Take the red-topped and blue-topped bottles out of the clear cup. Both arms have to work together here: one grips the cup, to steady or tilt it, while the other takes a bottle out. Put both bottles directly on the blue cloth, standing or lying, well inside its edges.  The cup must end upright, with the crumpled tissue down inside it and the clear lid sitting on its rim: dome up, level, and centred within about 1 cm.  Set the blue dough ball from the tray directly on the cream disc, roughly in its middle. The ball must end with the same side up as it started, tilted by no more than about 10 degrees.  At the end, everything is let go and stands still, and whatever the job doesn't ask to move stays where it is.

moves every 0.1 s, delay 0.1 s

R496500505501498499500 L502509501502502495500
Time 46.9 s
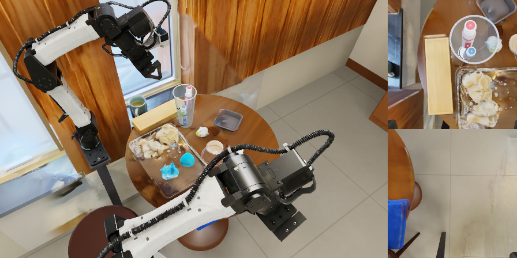C550 R547661324542587526556498417094 L466662452540588526554501416094

R491499510502495499500 L503517502503505491500
R484499518503491498500 L506528503506509483500
R479495525505488496500 L511526506509512473500
R474492530507486494500 L519526507511516466500
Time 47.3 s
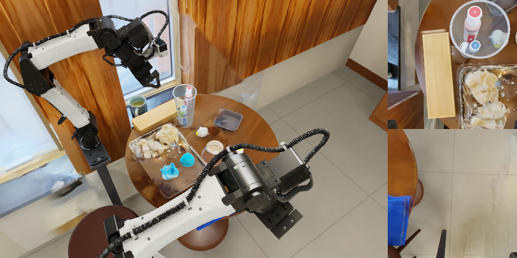C550 R544663328539588528561498421094 L463677452544586526551500414094

R472490533509484494500 L527523508513518461500
R472490536510484494500 L532518508514520459500
R472490537511483495500 L534513507515521458500
R472491538511483495500 L534505507516520459500
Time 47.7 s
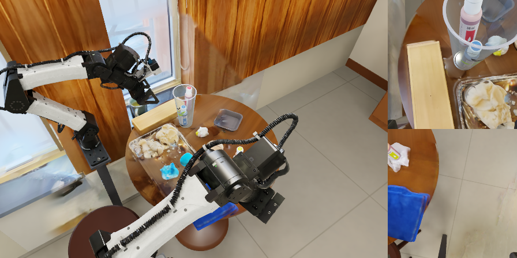C550 R535663337537585539574498433094 L463697454568570523539493408094

R472490538511484495500 L532499505517520460500
R471489538512484495500 L530491503517519462500
R472488538512484496500 L526486503517517464500
R473488537512485496500 L524482502516516467500
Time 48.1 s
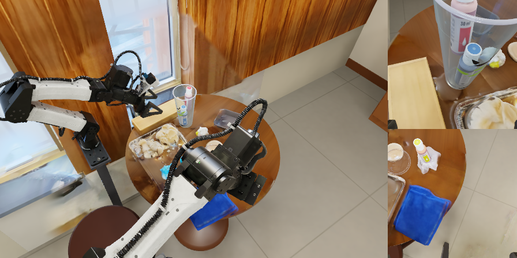C550 R527663347532581548584499446094 L467708456584551519527490404094

R474488537512485496500 L520481502516514470500
R476489532511486496500 L517479501515513473500
R480488528511488497500 L514477501515511474500
R483487523510491497500 L513471501515509476500
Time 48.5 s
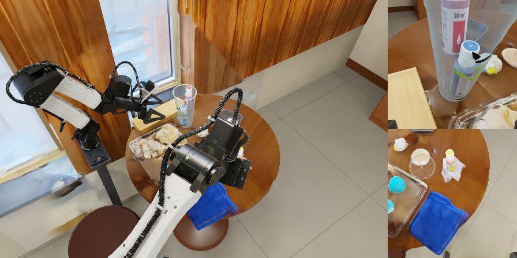C550 R518663357525578558592499461094 L471716456593534511516490402094

R485487521510492498500 L510471500514508479500
R489488515508494498500 L508468500513506482500
R494489510507497499500 L506471500510505486500
R496490507506498499500 L503477499508503490500
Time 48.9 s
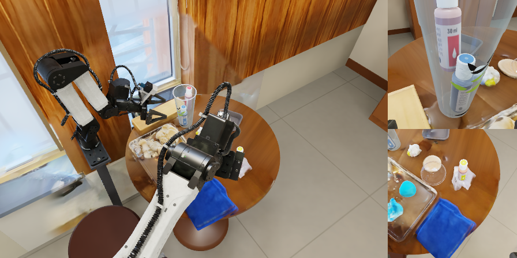C550 R515662361523575562594499466094 L473713457597522509510495401094

R496490506506498499500 L502483498505503493500
R496491505506498500500 L501488498504502495500
R496491505506498500500 L500490498503502496500
R496492504505498500500 L500493499502501497500
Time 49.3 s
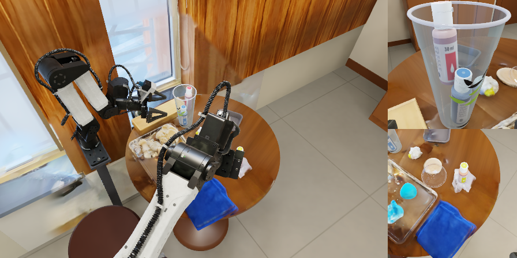C550 R515661362523574563594499467094 L473710457598517508509498400094

R497494502503499500500 L500495499
R498497502 L500497499
R499499501
hold
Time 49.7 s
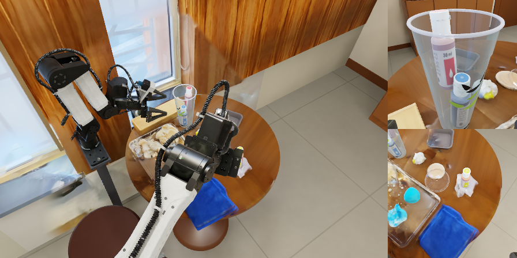C550 R515660363523572566595500468094 L473709457598516508508499400094

hold
hold
hold
hold
hold
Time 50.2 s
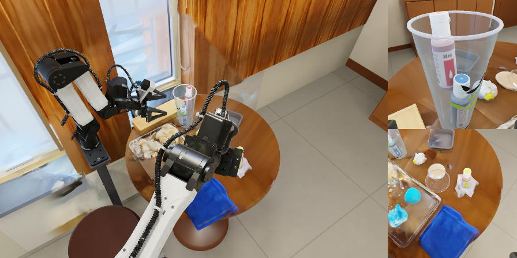C550 R514660363522572566595500468094 L473708457598515508508500400094

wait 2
L511501501500500499500
L521501502500500498500
L534500505500500496500
L544493511501498493500
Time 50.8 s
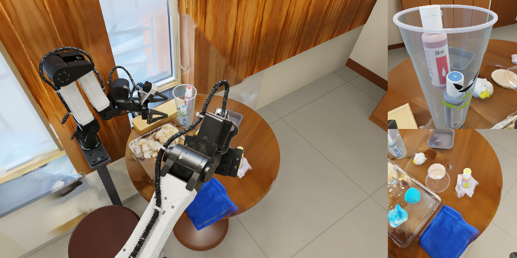C550 R514660363522572566595500468094 L477712454598518504504497400094

L543487515503496492500
L537488514503495493500
L528493513502495495500
L523500512501496497500
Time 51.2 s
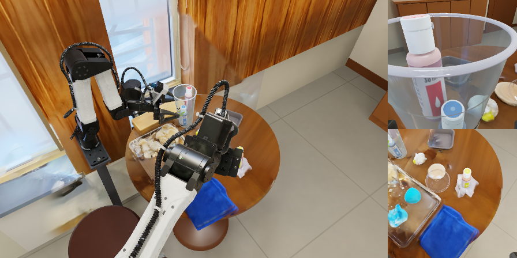C550 R514660363522572566595500468094 L487710455599513504504499400094

L518504511501496498500
L516504509501496498500
L512501508501497497500
L510498508501497497500
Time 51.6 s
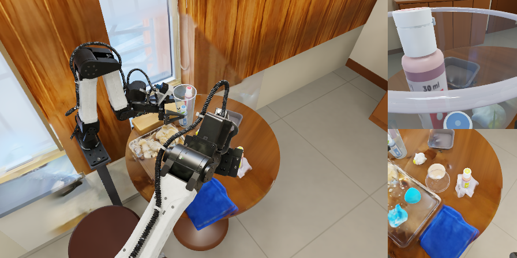C550 R514660363522572566595500468094 L491713456599513505505499400094

L508496508501497497500
L508496508501497497500
L508497507500498498500
L508498507
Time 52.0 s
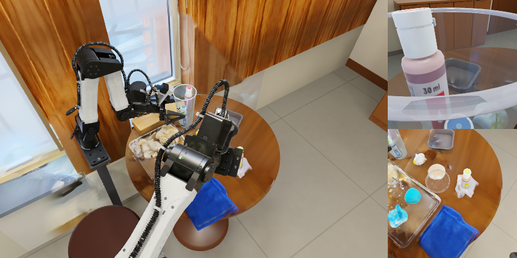C550 R514660363522572566595500468094 L492712457599512506506500400094

L506498505
L503500503
hold
hold
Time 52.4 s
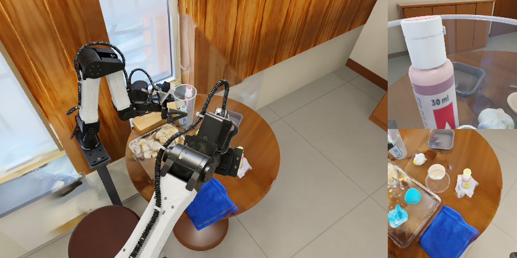C550 R514660363522572566595500468094 L493712458599511508508500400094

hold
hold
R500500499500500500460 L500500499500500500491
R500500499500500500460 L500500499500500500491
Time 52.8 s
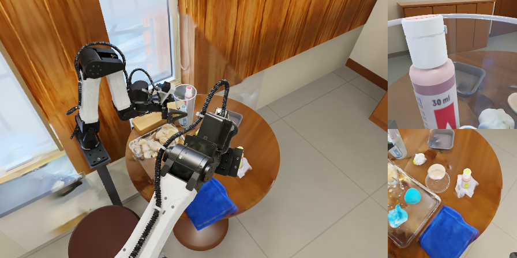C550 R514660363522572566595500468085 L493712458599511508508500400092

R500500499500500500460 L500500500500500500482
R500500499500500500477 L499500500500500500482
R500500500500500500487 L499500500500500500482
L499500500500500500482
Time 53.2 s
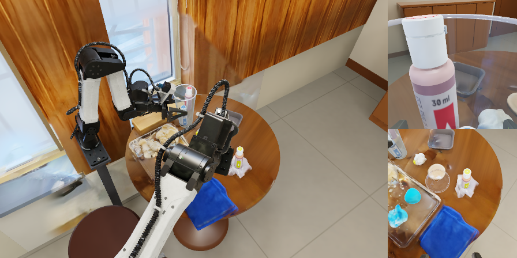C550 R514660363522572566595500468034 L493712458599511508508499400077

L499500500500500500491
L499500500500500500491
L499500500500500500491
hold
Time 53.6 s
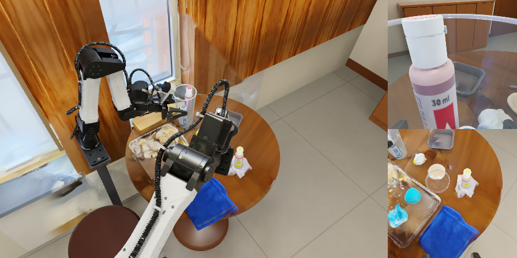C550 R514660363522572566595500468033 L493712458599511508508499400077

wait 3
L500489500
L500477500
R498504506501498497500 L501455497504501500490
R496507513502496494500 L503437494509502500490
R493513525504492489500 L507451488518504502490
R493518533506491484500 L511477481526505506490
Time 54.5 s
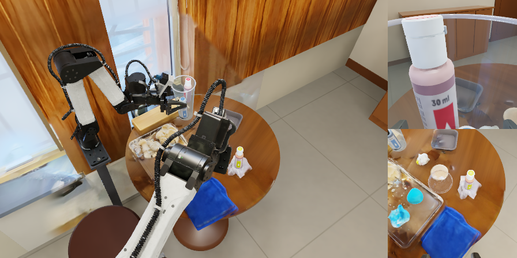C550 R513661365521572567596499471033 L493696457600506507507505400077

R495517539509489480500 L511506478530505511490
R497512542512489477500 L510513479533505512490
R499507545514489475500 L510501482538505507490
R498505546515489474500 L511491482540506503490
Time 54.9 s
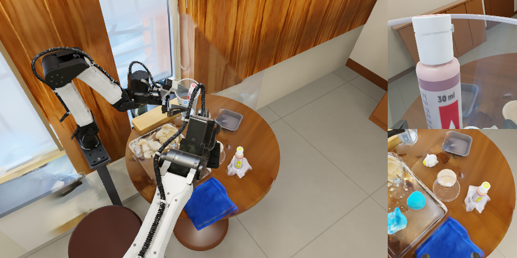C550 R507672376520566572598485486033 L496697448599515501496534406077

R498504547515488474500 L512484482542506501490
R498507549515488474500 L512482481542506500490
R498509549514488475500 L512481482542506500490
R496510548514488475500 L512482482542507500490
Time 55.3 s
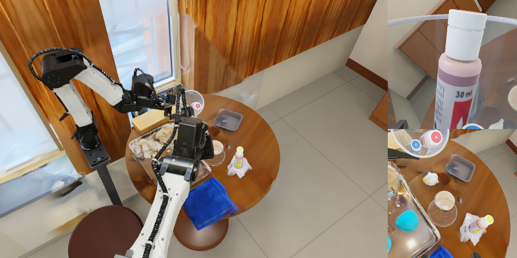C550 R505677387521556580595468497033 L499697442598518498487561422077

R496505543514490477500 L511483484540506500490
R496501537513491480500 L511483484538506500490
R498497529512493483500 L509483487532504500490
R499496524511495486500 L508482491527503499490
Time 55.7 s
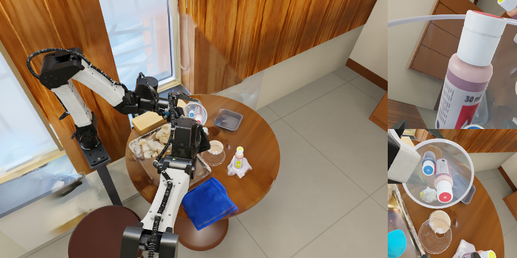C550 R503682400520545587587451506033 L503697434597522495478585453077

R499497515508497490500 L505482497518501498490
R500498509506498493500 L503482500512501497490
R501499504504500495500 L502481501507500496490
R501501502503500496500 L502480501505500496490
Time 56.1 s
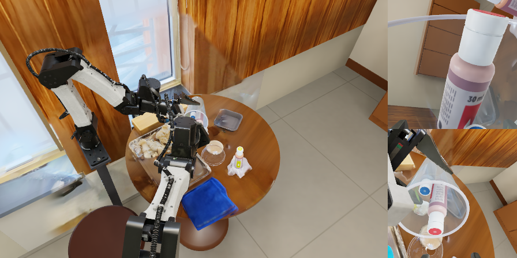C550 R503681404520539590583445506033 L503698434597525497476590464077

R501504501502501497500 L503479500504500496490
R501505501501501497500 L503479500503500496490
R501504501 L503481499503500496490
L501489499502500497490
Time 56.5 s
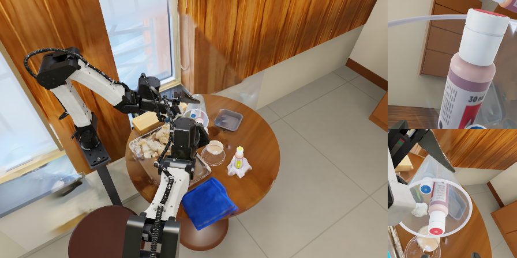C550 R503682404520538590582444505033 L504694434597523498478592467077

L500498500
L500502500
L500502500
hold
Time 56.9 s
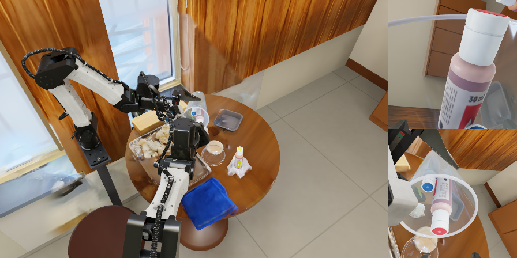C550 R503681404522537590582442504033 L504692434598521498480593468077

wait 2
R499501502503498502500
R498501506506497504500
R498499510509495506500
R498496513512493508500
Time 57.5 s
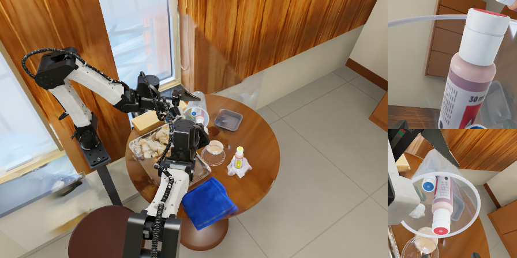C550 R503684405521536591582442504033 L504692434598521498480593468077

R497491513514493510500
R497488512515493510500
R496487509512494508500
R497487506509495506500
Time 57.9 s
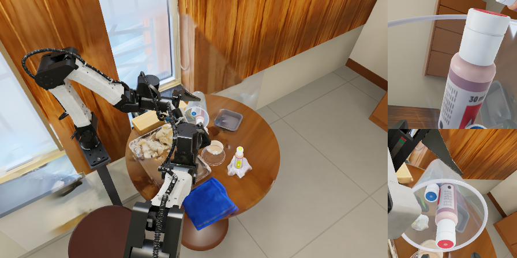C550 R502684409515528595585447502033 L504692434598521498480593468077

R498489503506497505500
R499492502504497504500
R500495501502498504500
R500496500502498504500
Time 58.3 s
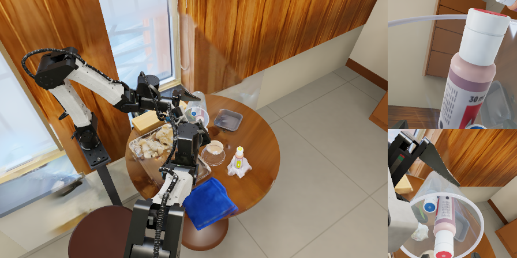C550 R502682409513524596586448501033 L504692434598521498480593468077

R500497500501498503500
R499497500
R499498500
R500498500
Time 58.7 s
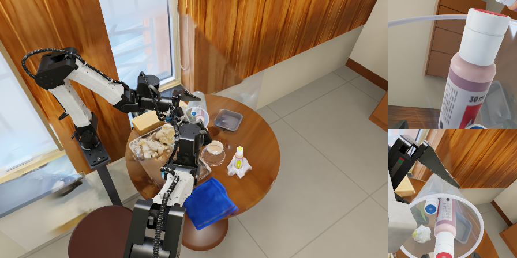C550 R502682409511524597587451502033 L504692434598521498480593468077

R501498500
R501498500
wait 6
R502500507
R504501515
R505503520
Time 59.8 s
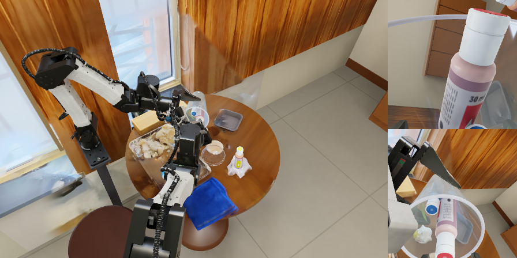C550 R502682410510524597587451503033 L504692434598521498480593468077

R505504522
R505504519
R505503517503500499500
R505504514503500499500
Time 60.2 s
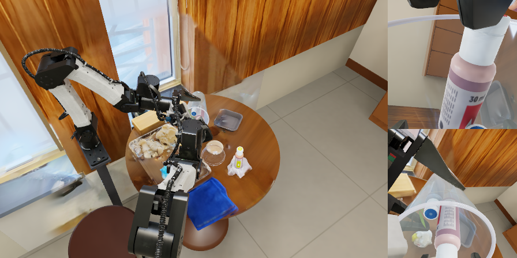C550 R503686416510526596587451504033 L504693434598521498479592468077

R505505511504500499500
R504505508504500499500
R503506505503500499500
R502507502
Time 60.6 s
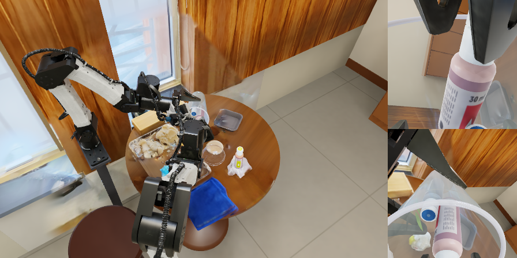C550 R504688418511524596587451503033 L504693434598521498479592468077

R502510499
R501511498
R500512498
R500512498
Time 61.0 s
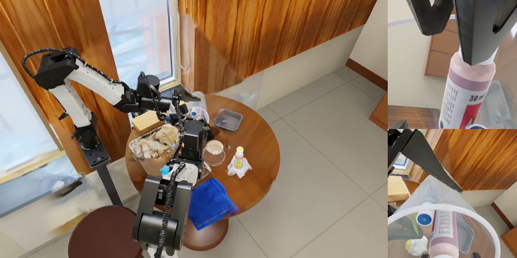C550 R505687418511522597587451501033 L504693434598521498479592468077

R500513498
R500513498
R500513498
R500511499
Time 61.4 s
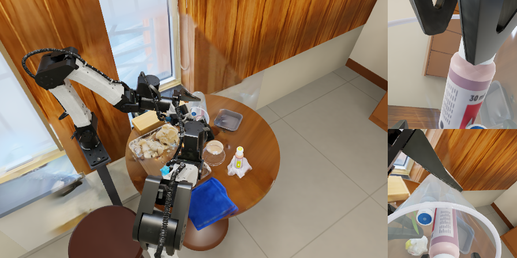C550 R505689418511522597587451501033 L504693434598521498479592468077

R499506500
hold
hold
hold
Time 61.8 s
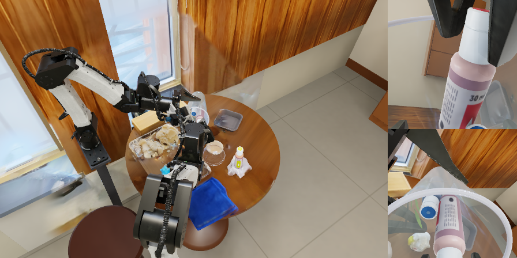C550 R505690418511523597587451502033 L504693434598521498479592468077

R500500500500500500495
R500500500500500500495
R500500500500500500492
R500501500500500500492
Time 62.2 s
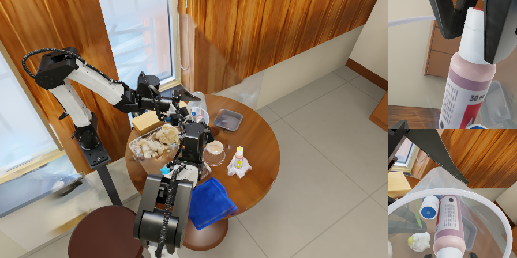C550 R505690418511523597587451502027 L504693434598521498479592468077

R500500500500500500492
R500500500500500500492
R500500500500500500492
R500500500500500500495
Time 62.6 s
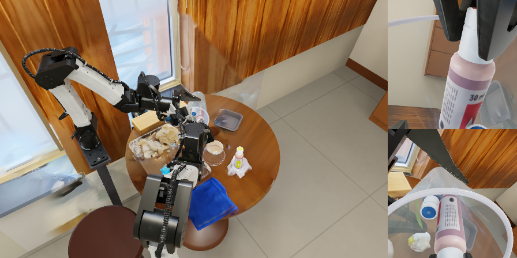C550 R505690418511523597587451502021 L504693434598521498479592468077

R500500500500500500495
R500500500500500500506
hold
R499496485
R498493471
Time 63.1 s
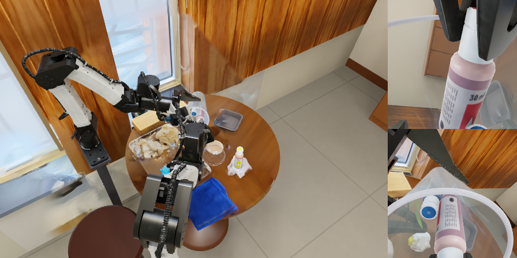C550 R505690418511523597587451502021 L504693434598521498479592468077

R496486447
R495478431 L500499502
R496478427495502502500 L500499502
R496482430491504504500
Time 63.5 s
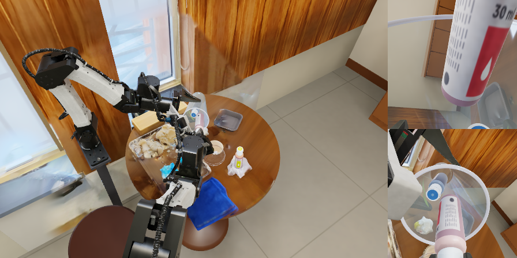C550 R504685399512521597587451500021 L504692433598521497480593468077

R498497449481508511500 L499501502
R501516462470513517500 L499501502
R506528471462518522500 L499501502
R509525471460521522500
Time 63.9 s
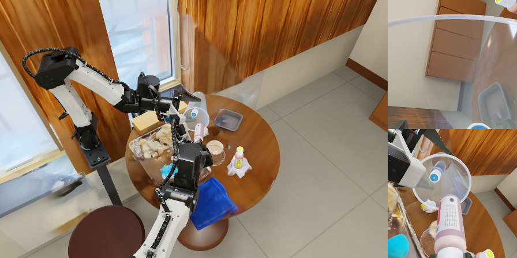C550 R504682387515538591592461501021 L504692433598520498480593468077

R508524468460523522500
R507525465459523522500
R506525462458524522500
R505522459459524522500
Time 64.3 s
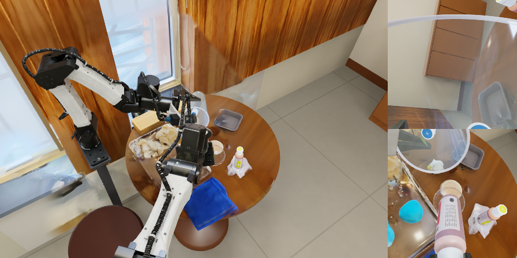C550 R506686384518571569598481494021 L504692433598520498480593468077

R505519456459524521500
R504517453459524521500
R503522452457522519500
R500528453456519519500
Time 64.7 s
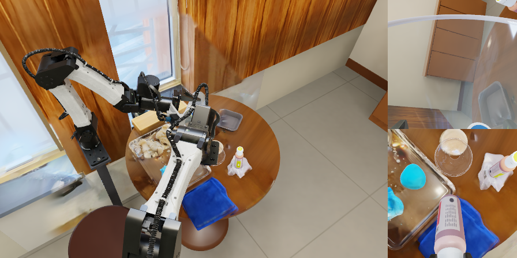C550 R509691379512592537597496478021 L504692433598520498480593468077

R495542457456513517500
R493550462458509515500
R490543468468505511500
R490530473478503507500
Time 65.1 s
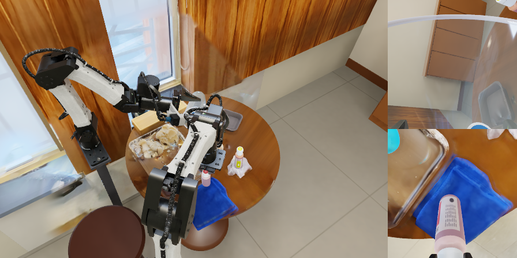C550 R510709374501600500595499470021 L504692433598520498480593468077

R492513477488502504500
R493508478491502503500
R494505481492502502500
R495500485494502502500
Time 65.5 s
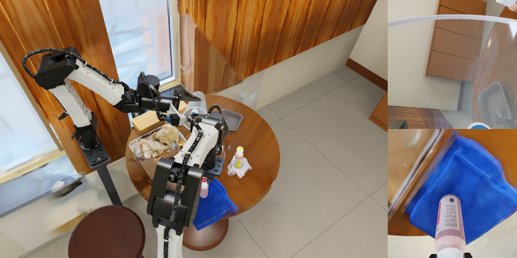C550 R509713372499600494595499469021 L504692433598520498480593468077

R495498486494502502500
R495498486494502502500
R495498485494502502500
R495498485493502502500
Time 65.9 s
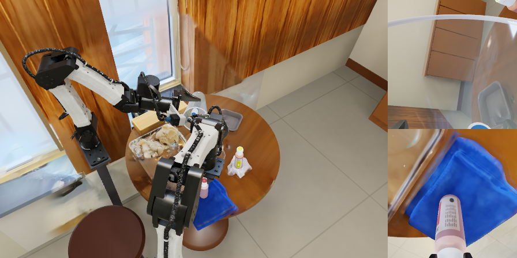C550 R509713372499600495595500469021 L504693433598521498479592468077

R495498485493501502500
R495497485494501502500
R495497486494500502500
R496498489495500501500
